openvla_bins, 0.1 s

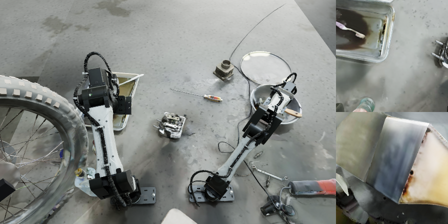R 567 -3 1106, 25 27 93, 75 55 -36, 20. L -206 -18 800, 0 9 100, 100 0 0, 94. Camera 968, -1 -56 -83

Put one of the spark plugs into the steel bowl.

128 121 116 129 128 128 53 128 128 128 128 128 128 255
